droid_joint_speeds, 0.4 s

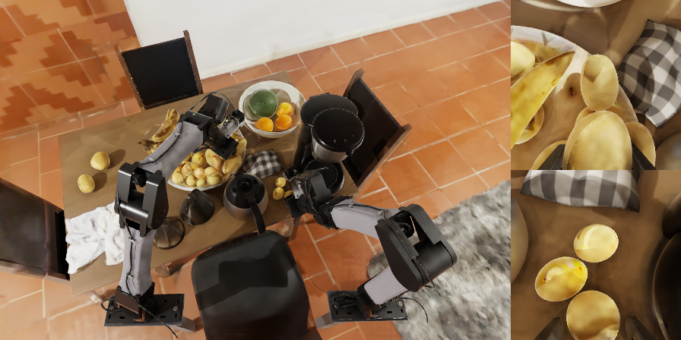R joints 28 92 39 2 -1 -2, 324 -124 27, 53 32 -78, 50 -86 -1, 53. L joints -23 126 111 -51 8 16, 474 85 98, 31 -28 -91, -66 -75 0, 48. Camera -103 4 934, 51 -1 -86, -2 -100 0

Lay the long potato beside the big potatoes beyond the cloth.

[0.00, -0.29, 0.09, -0.39, 0.01, 0.00, 0.42, 0.07, -0.29, -0.18, -0.13, -0.05, -0.06, 0.95]
